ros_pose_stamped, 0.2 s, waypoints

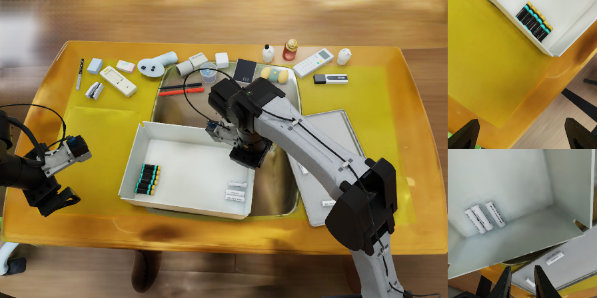R 347 -70 117, 1 -11 -99, 85 -52 7, 26. L 291 348 165, 16 -24 -96, -84 -54 0, 91. Camera 36 21 818, 44 -3 -90, -6 -100 0
right_pose: {position: {x: 0.3471, y: -0.0699, z: 0.1174}, orientation: {x: 0.872, y: 0.486, z: -0.022, w: 0.054}}
right_gripper: {position: 0.0263}
left_pose: {position: {x: 0.2914, y: 0.3476, z: 0.1650}, orientation: {x: 0.867, y: -0.476, z: 0.129, w: 0.070}}
left_gripper: {position: 0.0913}

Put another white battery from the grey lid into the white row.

right_pose: {position: {x: 0.3533, y: -0.1120, z: 0.1273}, orientation: {x: 0.926, y: 0.375, z: -0.014, w: 0.036}}
right_gripper: {position: 0.0267}
left_pose: {position: {x: 0.2914, y: 0.3477, z: 0.1648}, orientation: {x: 0.867, y: -0.476, z: 0.129, w: 0.070}}
left_gripper: {position: 0.0920}
